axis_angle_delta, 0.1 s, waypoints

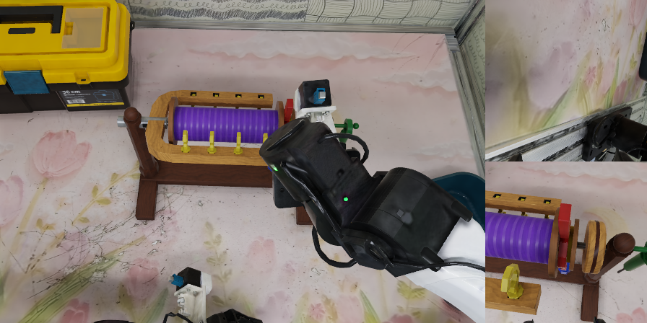R 271 -117 287, 71 6 -70, 10 -99 1, 34. L 65 -47 76, 27 -70 -66, 22 -62 75, 52. Camera -3 -11 843, 43 -4 -90, -1 -100 4

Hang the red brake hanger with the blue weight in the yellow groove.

right position: -3.4 -0.7 -0.1; rotation: 0.16 -0.97 -0.21 9.3; gripper: 3.4
left position: -0.1 -0.1 0.0; rotation: 0.01 0.07 -1.00 0.3; gripper: 5.2
